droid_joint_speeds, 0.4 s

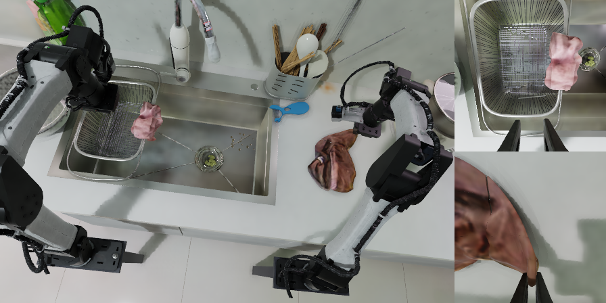R joints -17 133 115 -68 1 -98, 447 -450 52, 7 -3 -100, 98 -16 7, 8. L joints -2 98 87 -66 0 -2, 360 294 151, 21 0 -98, -1 -100 0, 24. Camera -1 5 819, 38 -5 -92, 9 -99 10

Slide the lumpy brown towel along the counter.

[-0.02, -0.83, -1.10, 0.83, -0.02, 0.02, 1.00, 0.00, 0.00, 0.00, 0.00, 0.00, 0.00, 0.74]
